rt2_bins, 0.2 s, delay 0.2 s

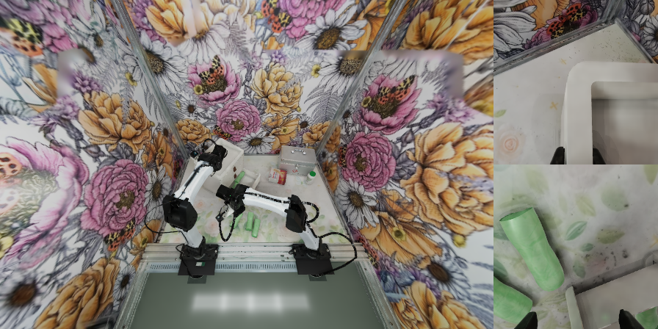R 198 124 122, 15 15 -98, 73 65 21, 62. L 387 306 261, 44 59 -68, 85 -51 11, 17. Camera -128 55 901, 65 -1 -76, -1 -100 1

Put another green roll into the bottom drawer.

0 128 129 127 127 129 129 85 128 128 128 128 128 128 247
